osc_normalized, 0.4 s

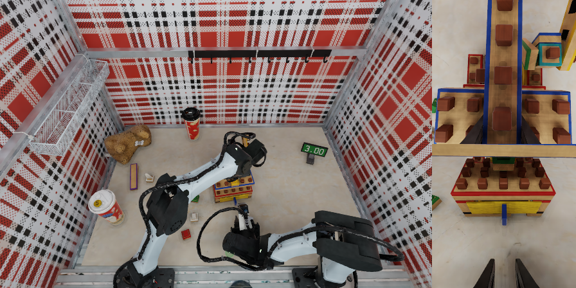R 204 -34 53, 85 13 -50, 16 -99 1, 23. L 363 -8 148, 49 9 -87, 16 -99 -1, 31. Camera -122 57 899, 64 0 -77, -1 -100 -1

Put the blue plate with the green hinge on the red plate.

[0.000, 0.000, 0.000, 0.000, 0.000, 0.000, 0.49, 0.001, 0.000, -0.008, 0.000, 0.000, 0.000, 0.63]
